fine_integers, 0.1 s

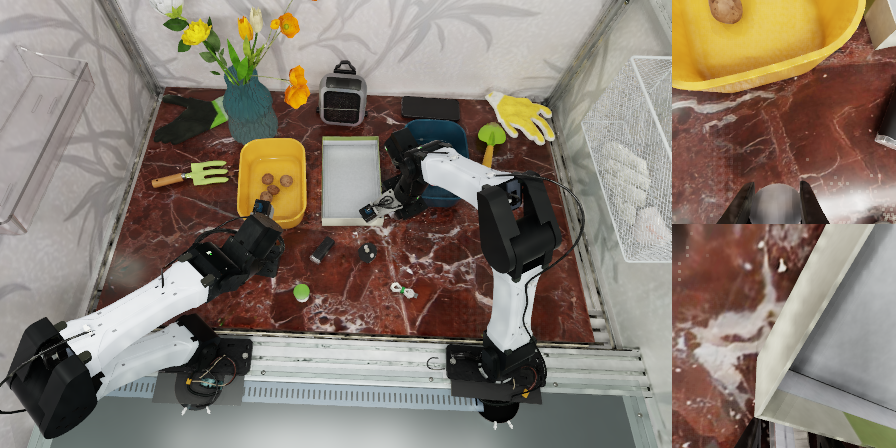R 356 -107 19, 7 14 -99, 85 50 13, 33. L 212 189 83, 55 -9 -83, -16 -99 0, 26. Camera -130 27 891, 45 1 -89, 3 -100 1
35566,-10689,1916,-15396,-27168,-2443,3268,21182,18854,8350,29532,-2406,8998,2579

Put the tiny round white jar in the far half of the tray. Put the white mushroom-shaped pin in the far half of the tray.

35566,-10690,1916,-15397,-27161,-2462,0,21181,18854,8349,29535,-2421,8980,0
